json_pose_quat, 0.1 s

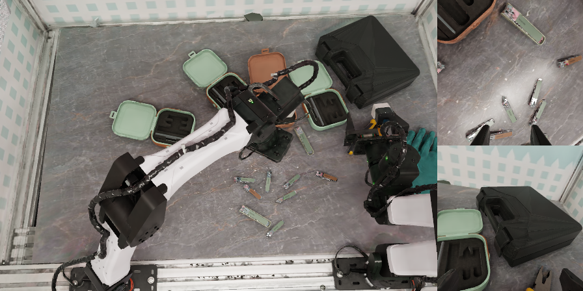R 353 -317 103, 98 -6 -19, -2 -98 18, 91. L 273 -74 111, 7 -31 -95, -56 -80 22, 38. Camera -20 47 880, 37 1 -93, -3 -100 -2
{"right": {"position": [0.353, -0.317, 0.103], "rotation": [0.078, 0.769, 0.050, 0.632], "gripper": 0.091}, "left": {"position": [0.273, -0.074, 0.111], "rotation": [0.139, 0.945, -0.286, 0.077], "gripper": 0.038}}

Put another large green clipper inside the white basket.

{"left": {"position": [0.244, -0.069, 0.111], "rotation": [0.122, 0.899, -0.414, 0.068]}}
